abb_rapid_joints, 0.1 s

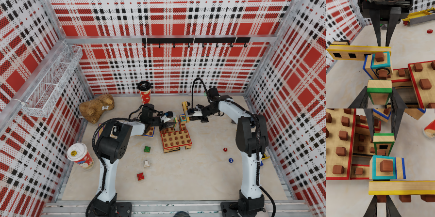R joints 10 128 103 -48 -40 -90, 462 -110 101, 11 68 -73, 94 17 30, 13. L joints -21 124 72 23 48 40, 447 -6 104, 27 -91 -32, -94 -18 -29, 31. Camera -122 57 899, 64 0 -77, -1 -100 -1
T_ROB_R: MoveAbsJ [10.1,127.9,103.4,-48.3,-40.0,-90.1], vmax, fine, tool0;
T_ROB_R: g_MoveTo 13.1;
T_ROB_L: MoveAbsJ [-21.2,124.1,71.9,23.4,48.1,40.0], vmax, fine, tool0;
T_ROB_L: g_MoveTo 30.7;

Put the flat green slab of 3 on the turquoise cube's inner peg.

T_ROB_R: g_MoveTo 0.0;
T_ROB_L: MoveAbsJ [-21.6,124.5,72.1,23.9,48.3,40.1], vmax, fine, tool0;
T_ROB_L: g_MoveTo 17.9;
